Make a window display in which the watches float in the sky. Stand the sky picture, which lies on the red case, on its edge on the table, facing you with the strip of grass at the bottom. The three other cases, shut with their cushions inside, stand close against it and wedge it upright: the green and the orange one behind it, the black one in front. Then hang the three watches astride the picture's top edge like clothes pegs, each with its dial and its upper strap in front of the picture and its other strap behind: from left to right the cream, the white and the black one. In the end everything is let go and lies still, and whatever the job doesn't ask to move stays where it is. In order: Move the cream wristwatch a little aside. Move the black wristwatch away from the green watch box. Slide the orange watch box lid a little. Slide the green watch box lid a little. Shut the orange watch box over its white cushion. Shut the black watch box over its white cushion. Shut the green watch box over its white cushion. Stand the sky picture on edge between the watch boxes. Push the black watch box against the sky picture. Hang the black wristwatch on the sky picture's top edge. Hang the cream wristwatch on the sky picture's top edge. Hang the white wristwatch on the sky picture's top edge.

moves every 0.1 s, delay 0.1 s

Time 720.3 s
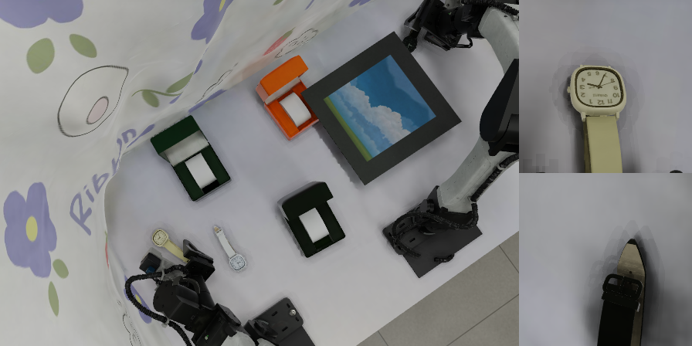C583 R591738362468590529584541464063 L452737233457569558563477574062

R476435478499506500500 L509465500500493490500
R459427475500510499500 L505460523501487480500
R442433470499512499500 L503464544501481472500
R436445466497515499500 L501473549501473468500
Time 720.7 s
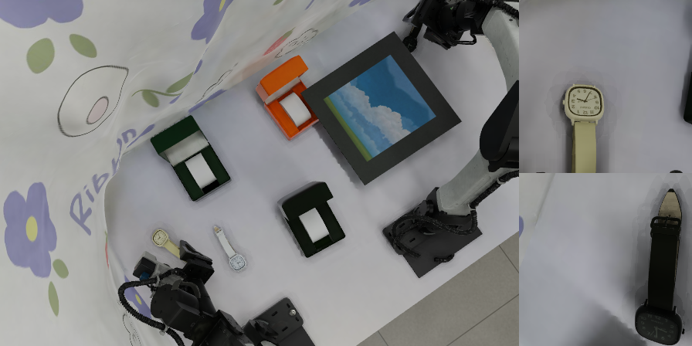C583 R583723358468590529582542461063 L453724236458570558558472576062

R440459463496518499500 L501476550501466468500
R444468462495521499500 L501476552501462470500
R445474461496522499500 L503472557502460472500
R446479460496523499500 L504473559502458473500
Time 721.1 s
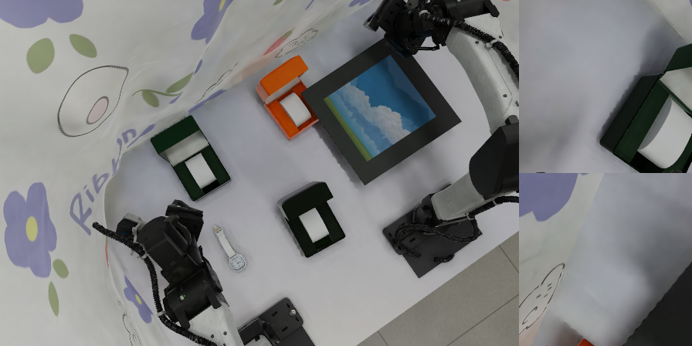C583 R557712347468591528577542452063 L454714256469582549528459587062

R447480459497523500500 L505479556500457474500
R449480460498523500500 L506484552499458475500
R454478464500523501500 L505493542498462477500
R457474470502522502500 L504500533497466479500
